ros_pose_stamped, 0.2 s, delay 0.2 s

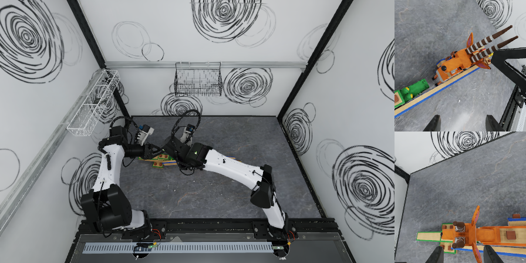R 317 138 253, 79 19 -58, -7 -92 -39, 39. L 295 237 237, 34 -81 -48, -58 -58 57, 42. Camera -126 65 886, 64 -1 -77, 0 -100 1
right_pose: {position: {x: 0.3174, y: 0.1379, z: 0.2530}, orientation: {x: -0.882, y: 0.116, z: -0.426, w: 0.163}}
right_gripper: {position: 0.0386}
left_pose: {position: {x: 0.2950, y: 0.2366, z: 0.2369}, orientation: {x: 0.838, y: -0.197, z: 0.301, w: 0.411}}
left_gripper: {position: 0.0423}

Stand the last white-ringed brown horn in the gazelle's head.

right_pose: {position: {x: 0.2714, y: 0.0905, z: 0.2791}, orientation: {x: -0.915, y: 0.008, z: -0.379, w: 0.135}}
right_gripper: {position: 0.0400}
left_pose: {position: {x: 0.2950, y: 0.2366, z: 0.2369}, orientation: {x: 0.838, y: -0.198, z: 0.301, w: 0.410}}
